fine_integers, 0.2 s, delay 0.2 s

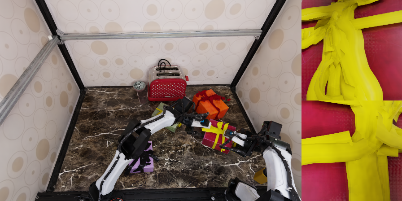R 224 -354 133, 54 19 -82, 79 -46 41, 71. L 298 -219 125, -25 -84 -47, -85 43 -31, 71. Camera -121 77 877, 64 -2 -77, -3 -100 0
22371,-35411,13333,24264,15479,8756,7114,29791,-21868,12488,9804,-19954,9734,7055

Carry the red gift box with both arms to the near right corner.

19077,-38160,6918,25336,15117,9503,7043,25648,-28019,6538,8120,-19664,8567,6964
